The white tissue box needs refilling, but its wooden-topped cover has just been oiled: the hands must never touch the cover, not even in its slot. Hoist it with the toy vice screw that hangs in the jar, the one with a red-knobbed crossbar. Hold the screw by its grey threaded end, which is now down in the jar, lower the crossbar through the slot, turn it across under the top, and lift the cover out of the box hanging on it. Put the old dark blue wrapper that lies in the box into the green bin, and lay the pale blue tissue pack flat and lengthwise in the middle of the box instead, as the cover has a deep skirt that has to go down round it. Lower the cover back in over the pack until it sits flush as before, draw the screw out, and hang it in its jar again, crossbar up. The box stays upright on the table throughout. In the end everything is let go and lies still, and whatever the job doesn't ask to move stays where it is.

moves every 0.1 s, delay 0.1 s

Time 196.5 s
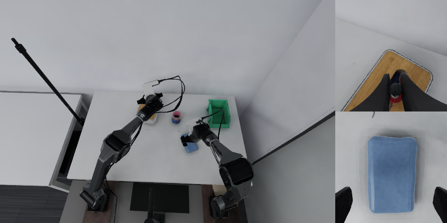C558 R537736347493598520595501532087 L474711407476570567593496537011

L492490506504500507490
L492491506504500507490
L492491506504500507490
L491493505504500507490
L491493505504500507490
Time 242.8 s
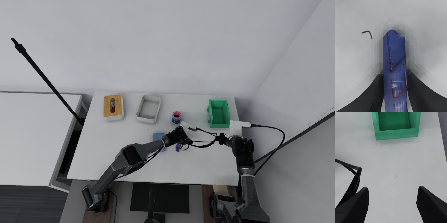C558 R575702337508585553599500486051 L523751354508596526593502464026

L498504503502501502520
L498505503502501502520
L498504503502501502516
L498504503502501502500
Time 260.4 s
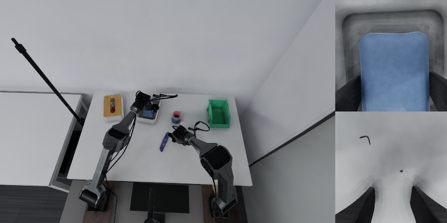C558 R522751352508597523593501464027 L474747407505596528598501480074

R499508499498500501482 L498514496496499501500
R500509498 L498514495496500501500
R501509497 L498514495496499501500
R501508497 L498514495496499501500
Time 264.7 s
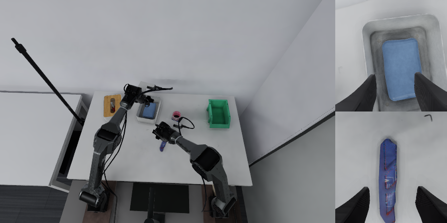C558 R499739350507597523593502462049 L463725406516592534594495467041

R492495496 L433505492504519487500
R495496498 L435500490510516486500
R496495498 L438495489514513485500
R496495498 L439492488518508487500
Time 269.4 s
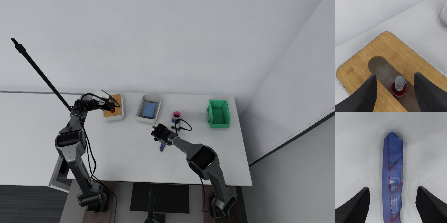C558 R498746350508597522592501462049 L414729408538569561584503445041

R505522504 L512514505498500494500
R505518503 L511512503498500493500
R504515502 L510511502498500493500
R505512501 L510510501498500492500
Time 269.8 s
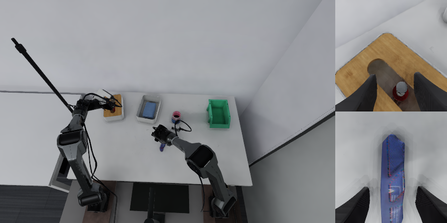C558 R499750352508597522592501462049 L415730409537570562584504445041

R505510501 L510509500498500492500
R505509501500500498460 L510509500498500492500
R504509500500500498460 L510509500497500493500
R504509500500500498464 L509510499497500493500
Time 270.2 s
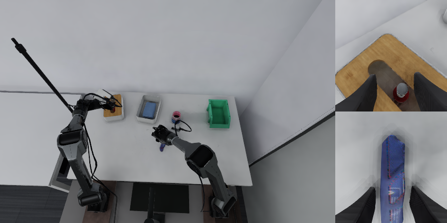C558 R499750352508597522592501461025 L415730410537569562584504446041

R504509500500500498475 L510510499497500492500
R504509500500500498475 L510510499497500493500
R504509500500499498476 L509510499497500493500
R504509500 L509510499497500493500
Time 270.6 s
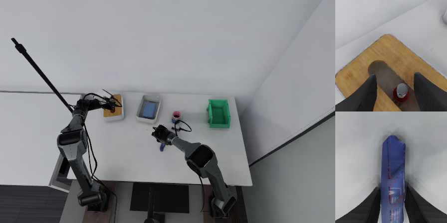C558 R499750352508597523592501461025 L415730410537569562584504446041

R504508499 L510510499497501493500
R504508499 L510510499497501492500
R504508499 L510510499497501492500
R504508499 L509510499497500493500
R504508499 L509510499497500493500
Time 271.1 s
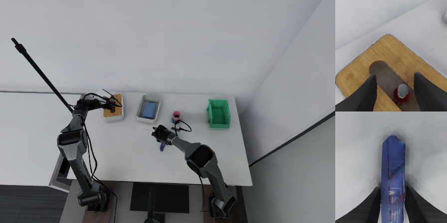C558 R499750352508597523592501462025 L415730410537569562584505446041

R504508499 L509510499497500493500
R504508499 L510510498497501492500
R504508499 L510510498497501492500
R503508499 L510510498497501493500
R504508499 L509510499497500493500
R504508499 L509510499497500493500
R503508499 L510510498497500492500
R503508499 L510510498497500492500
R504508499 L510510498497501493500
R504508499 L510510498497500493500
R504508499 L510510498497500492500
R504508499 L510510498497500492500
R504508499 L510510498497501492500
R504508499 L510510498497501493500
R504508499 L510510498497501493500
R504508499 L510510498497500492500
R504508499 L510510498497500492500
R504508499 L510510498497501492500
R503508499 L510510498497501492500
R503505499 L510510498497500492500
R503502499500500499490 L509510499497500493500
R502493500500500500490 L509510498497500492500
R501484501501499501490 L510510498497500492500
R505470501 L510510498497500492500
R509457502502497502490 L510510498497500492500
R520446503501495502490 L510510498497500492500
R528442503501494502490 L510510498497500492500
R538447509500493501490 L510510498497500492500
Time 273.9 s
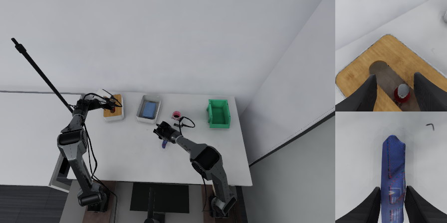C558 R504736354506596526594503466025 L415730410537569563584504446041

R544453516499492500490 L508510498497501494500
R548465530499491500490 L507508498497501496500
R548471542500491501490 L505504498498501497500
R549476553502491503490 L504501498
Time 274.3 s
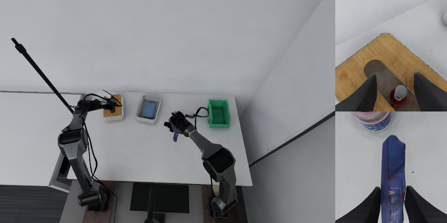C558 R521725362505597525596501473025 L416732410539568562585500447041

R551481558503491503490 L504501498
R556488557503490503490 L504501498
R559490554504490502490 L504501498
R562488550505490502490 L504501498
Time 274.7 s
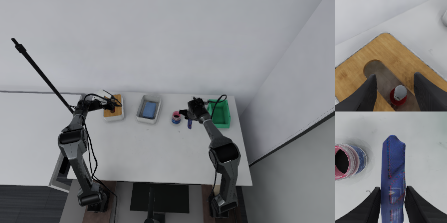C558 R542722380502596527598503482025 L416732410539568562585500447041

R564485547507491502490 L504501498
R566484542508491501490 L503501499
R568483538509491501490 L502501499
R561482531509492501490
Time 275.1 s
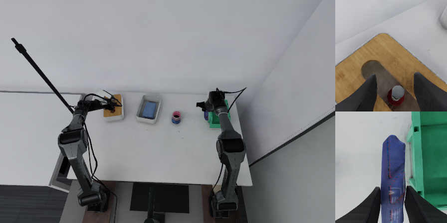C558 R567722392501595530599502490025 L417732410540568561584498446041

R554482526510493501490
R536482519509494501490
R522482516508495502490
R506482512507497503490
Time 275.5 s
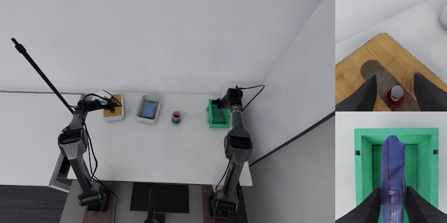C558 R583721396501594533600500495025 L417732410540568561584498446041

R497482510507498503490
R493483508506498503490
R492483508506499503490
R492483508506499503490
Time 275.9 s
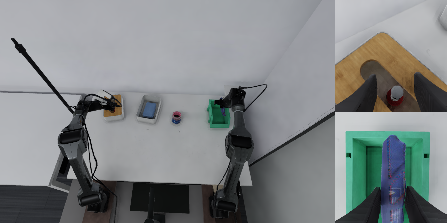C558 R586721397501594534600500497025 L417732410541568561584498446041

R492483508506499504490
R492482508507499504490
R492482508507499503490
R492482508507499503490
R493482507506499503490
R492483507506499503490
R492482508507499503490
R493482508507499503490
R492482507506499503490
R493482507506500503490
R493482508507500503490
R492482508507500503490
R492482508507500503490
R493482508507500503490
R492482508507500503490
R492482508507500503490
R492482508507500503490
R492482508507500504490
R492482508507500504490
R493483507506500503490
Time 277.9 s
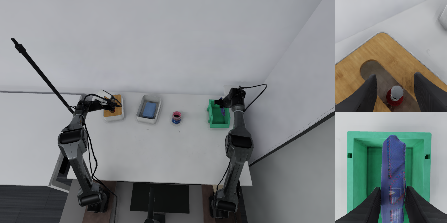C558 R585721397500594534600501497025 L417732410541568561584498446041

R494484506506500502490
R495483506506500502490
R495483507506500502490
R494488505506500502490
R493491504505500502490
R492501504505500502490
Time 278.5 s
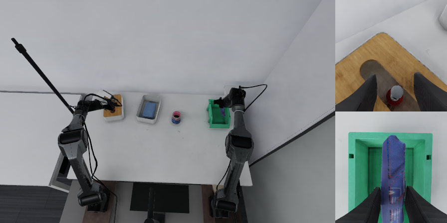C558 R585722397500594534600501497025 L417732410541568561584498446041

R491509503505500502490
R491516505505500502490
R491518507505500502490
R492517509505500502490
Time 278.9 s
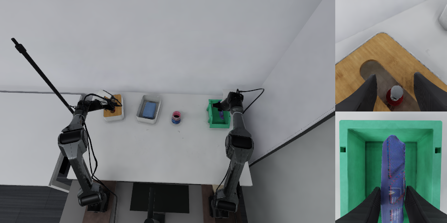C558 R585729396500594534600501497025 L417732410541568561584498446041

R492519509505500502490
R493519509504500502490
R493517508504499502490
R493511508504499502490
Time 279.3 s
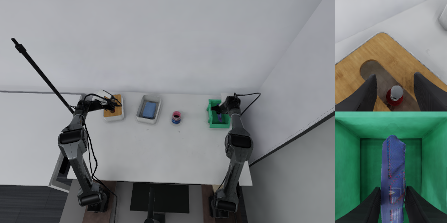C558 R585738396501594534600501496025 L417732410541568561584498446041

R493506508504499502490
R493501508504500502490
R493497508504500502490
R493495508504500502518 L500500500500500500460
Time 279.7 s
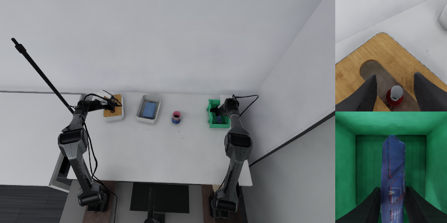C558 R585742396500594534600501496025 L417732410541568561584498446041

R493494507504500502518 L500500500500500500460
R493493507504500502515 L500500500500500500474
R493493507504500502500 L500500500500500500490
R493493506504500502500 L500500500500500500490
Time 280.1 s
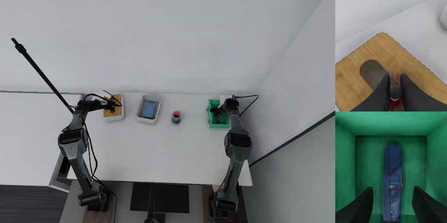C558 R585742396501594534600501496041 L417732410541568561584498446011

R493493506504500502500 L500500500500500500490
R493493506504500502500
R493492507504500502500
R493492507504500502500
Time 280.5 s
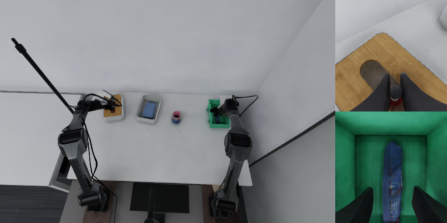C558 R585743396501594534600501496041 L417732410541568561584498446011

R493492507504500502500
R493492507504500502500
R493492507504500502500
R493492507504500503500
R494492506503500502500
R496493504
R498493504
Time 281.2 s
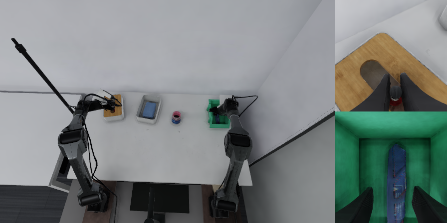C558 R583742397499593536600502496041 L417732410541568561584498446011

R498493504
R499493503
R499493503
R499493504
R499493504
R499493503
R499493503
R499493504
R499493504
R499493503
R499493503
R499493504
R499493504
R499493503
R499493503
R499493504
R499490503 L500498500
R499486503 L499497499
R499475503 L498494498501500501490
R499464503 L497492497
R499450501 L497490497
R499441500503501499500 L496488497502499501490
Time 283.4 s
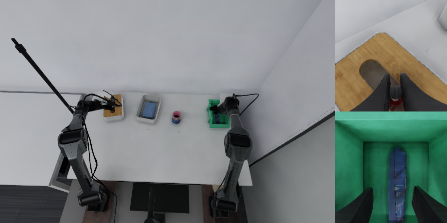C558 R583737398499593536600503497041 L417732409541568560584497446011

R489442497504499502514 L496486497
R479446495504498504514 L496485498503499502490
R459457493506495510508 L496483500504499502490
R444465492507493515500 L496482500504499502490
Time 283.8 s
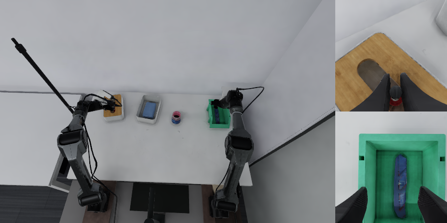C558 R579720397496592540600505498054 L418731408541568561584497446011

R431472489509493520500 L495483501504499502490
R425476488510493523500 L495485501504499502490
R425475485512495525500 L495487501503499502490
R426473482512497526500 L495489502503499502490
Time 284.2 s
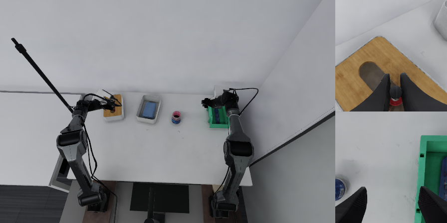C558 R559714394476586545597524506055 L418729408541568561584498446011

R431471476512501528500 L495490502503499502490
R434471472511505529500 L495490502502499502490
R444475470509509528500 L495490502502499502490
R454478470507511526500 L495490502503499502490
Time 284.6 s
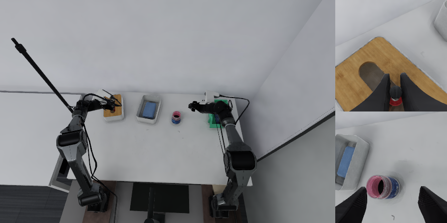C558 R534707383454568556586551509055 L418729408541568561584498446011

R470484478505510520500 L495490502503499502490
R481489485503508515500 L495490502503500502490
R490493494501505509500 L495490502503500502490
R494496498500503506500 L495490502503500502490
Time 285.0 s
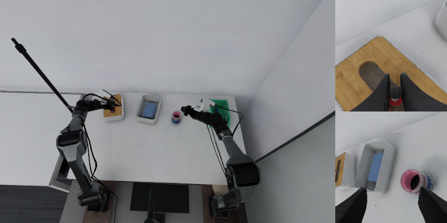C558 R526703377450557565577563504055 L418729408541568561584498446011

R496498501500501504500 L495490502503500502490
R496499501499500503500 L495490502503499502490
R496500501499500503500 L495490502503499502490
R496500501499500503500 L496491502502500502490
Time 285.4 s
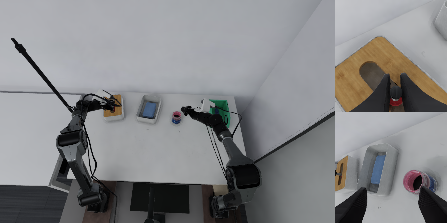C558 R526702377450557566577564504055 L417728408541567562584498446011

R496500501499499503500 L496492502
R495500500499499503500 L496493502
R495500500499499503500 L496493502
R496500500499499503500 L496493502
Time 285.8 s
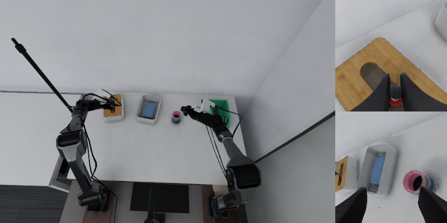C558 R526702377450556566577564504055 L417728408541567562584499446011

R496500500499499503500 L496493502
R496500500499500503500 L496494502
R496500500498500503500 L496494502
R496500501498500503500 L497495501
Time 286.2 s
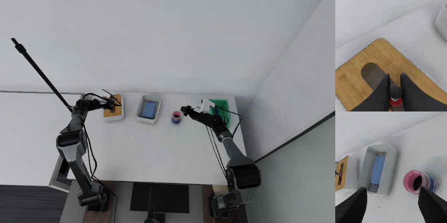C558 R526702377450556566577564504055 L417727408540567562584499446011

R495500501498500503500 L497495501
R496500501 L497495501
R496500501 L498495501
R496499501 L498495501
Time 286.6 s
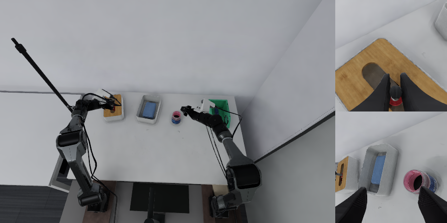C558 R526702377450556566576565503055 L417727408540567562584499446011

R496499501 L498495501
R496499501 L498495501
R496499501 L498495501
R496499501 L498495501
R496499501 L498497501
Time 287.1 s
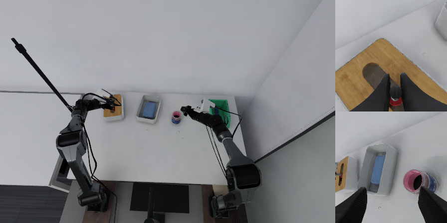C558 R526702377450556566576565503055 L417727408540567562584500446011

R496499501 L499498501
R496499501
R496499501
R496500500
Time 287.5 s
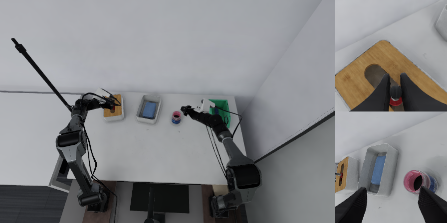C558 R526702377450556566576565503055 L417726408540567563584500446011

R497502500
R498502500
R499503500
R499502500
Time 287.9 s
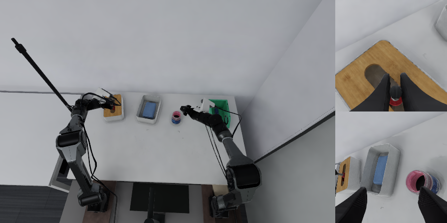C558 R525702377449556565575566503055 L417726408540567563584500446011

R499502500
R499502500
R499503500 L499499501501499500490
R499503500 L499498502
R499502500 L498497504
L499496504502500500490
L499496504
R499502500 L499497502
L499495501502500500490
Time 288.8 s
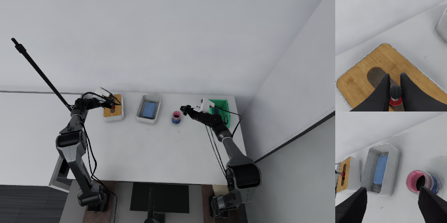C558 R525702377449556565575566503055 L416725409540566564584501446011

L500490501501499501490
L500485502
L501477503
L501472504501500501490
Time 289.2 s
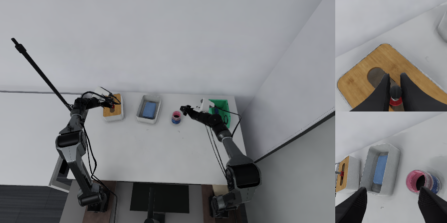C558 R525702377449556565575566503055 L416723410538567564585502447011

L502466503
L502463503
L502460503501499501490
L501457503
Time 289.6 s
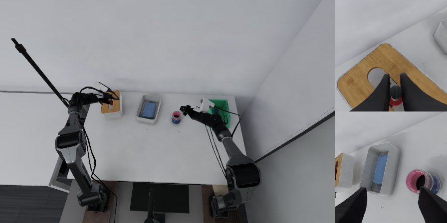C558 R525702377449556565575566503055 L416712410539567563584502446011

L507460503502499500490
L513463503503501500490
L527472505503503500490
L538479507503505500490
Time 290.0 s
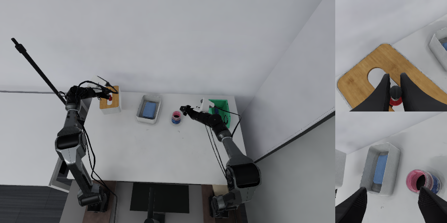C558 R525702377449556565575566503055 L418703411539568562584502446011

L549487509503507500490
L556492511503508499490
L559495511502509499490
L559499510502508499490
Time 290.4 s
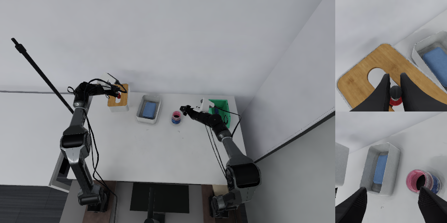C558 R525702377449556565575566503055 L436699411546567558577503436011

L558501507501508499490
L558501504502508500490
L557499502502508500490
L558498500502508500490
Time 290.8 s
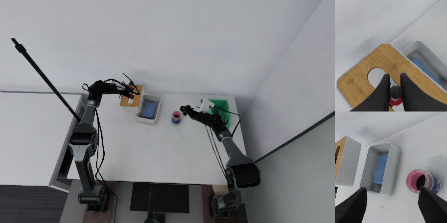C558 R525702377449556565575566503055 L456700410552568551569502427011

L553497500502507499490
L548497500502506499490
L535497502503504499490
L524497504503502499490
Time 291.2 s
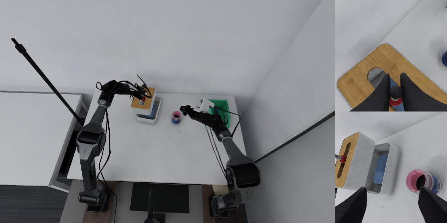C558 R525702377449556565575566503055 L471700407557569545562501421011

L512496507503500499490
L505495508503499499490
L501495508503498499490
L501495508504498499490
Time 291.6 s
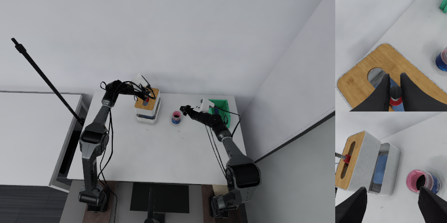C558 R525702377449556565575566503055 L475700406558569543559500419011

L501495508504497499490
L501495508504497499490
L501496508504497499490
L501495508504497499490
L501495508504497499490
L501495508504497499490
L501495508504498499490
L501495508504498498490
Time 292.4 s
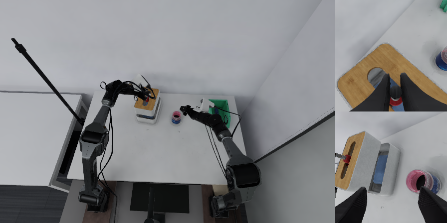C558 R525702377449556565575566503055 L475701406558569543559501419011

L501495507504498499490
L501496507503498499490
L501496506503498499490
L501496506503498499490
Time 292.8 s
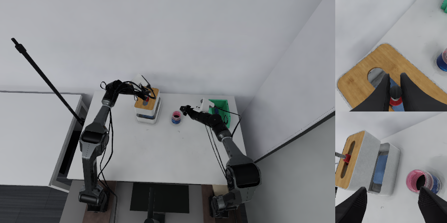C558 R525702377449556565575566503055 L475700407558569543560501420011

L501496506503498499490
L501496506503498499490
L501496506503498499490
L501496506503498499490
L501497505503499499490
L501498503
L500499502
